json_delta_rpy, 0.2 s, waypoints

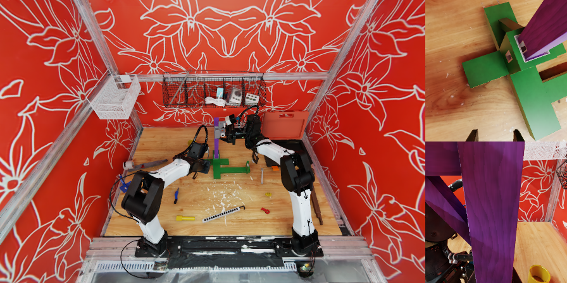R 447 46 255, -3 100 -1, 100 3 -1, 22. L 375 111 75, 47 -26 -85, -34 -94 10, 31. Camera -138 59 881, 65 1 -76, 0 -100 -1

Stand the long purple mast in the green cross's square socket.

{"right": {"position": {"x": -1.7, "y": -1.7, "z": -7.8}, "rotation": {"roll": 0.7, "pitch": -0.7, "yaw": -0.6}, "grip": 0.19}, "left": {"position": {"x": 0.1, "y": 0.0, "z": -1.1}, "rotation": {"roll": -0.2, "pitch": -0.1, "yaw": 0.4}}}
